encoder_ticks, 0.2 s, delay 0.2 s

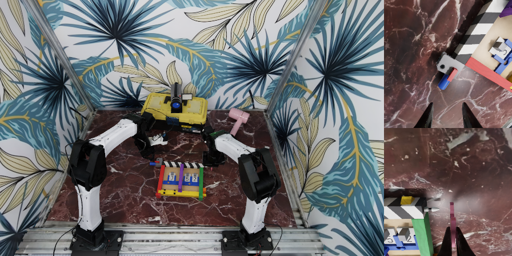R joints 22 107 74 -55 1 25, 316 -176 54, 1 0 -100, -5 -100 0, 4. L joints -22 119 98 -70 10 38, 352 130 85, -10 -15 -98, -86 -48 16, 35. Camera -109 -63 898, 62 -1 -79, 0 -100 2
2303,3263,2889,1417,2059,2332,4,1798,3397,3159,1253,2164,2478,35

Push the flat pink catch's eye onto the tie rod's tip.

2303,3263,2889,1417,2059,2332,0,1761,3367,3119,1279,2076,2700,34
